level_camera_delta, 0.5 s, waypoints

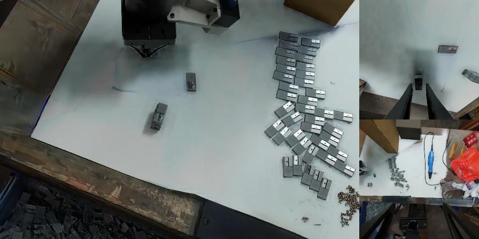R 418 387 159, 14 89 44, 95 -1 -30, 93. L 55 669 391, 5 100 -1, 7 -1 -100, 27. Camera 699, 14 91 38, 99 -15 0

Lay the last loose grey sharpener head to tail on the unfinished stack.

R500500500 L509472495503543501501
